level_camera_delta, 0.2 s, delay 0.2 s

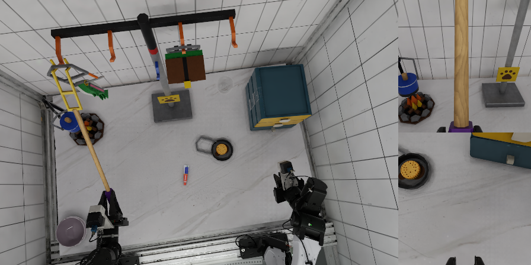R 289 972 26, -21 77 60, 95 1 31, 16. L -261 799 -33, -9 18 98, 100 -1 9, 20. Camera 1164, 0 98 19, 100 0 0

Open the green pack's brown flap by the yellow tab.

R500500500500500500501 L501493515499497500489
